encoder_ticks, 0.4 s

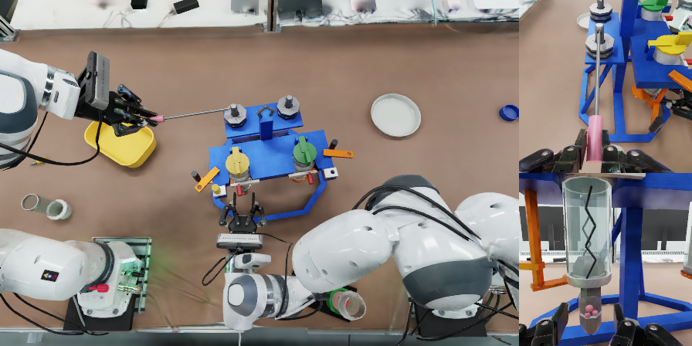R joints 77 54 25 -94 -97 74 147, 195 94 123, 100 -3 -7, -3 -100 -1, 49. L joints -13 -41 2 -158 -48 125 93, 342 317 332, 11 -67 -74, -99 -16 -1, 16. Camera -14 30 934, 33 2 -94, 0 -100 -2
2924,2666,2338,973,944,2888,3719,49,1897,1580,2068,248,1506,3471,3107,16

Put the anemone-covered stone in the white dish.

2905,2649,2322,953,921,2913,3716,50,1902,1583,2064,251,1519,3467,3104,0
